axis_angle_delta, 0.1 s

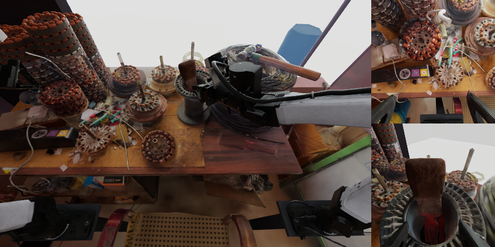R 403 -44 194, 79 53 -30, 56 -83 1, 63. L 275 440 304, 48 0 -88, -3 -100 -2, 92. Camera -26 24 549, 59 -1 -81, -1 -100 1

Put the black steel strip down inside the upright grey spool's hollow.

right position: -3.1 -2.3 1.4; rotation: 0.46 0.30 -0.84 1.6; gripper: 6.4
left rotation: 0.23 -0.97 -0.13 0.1
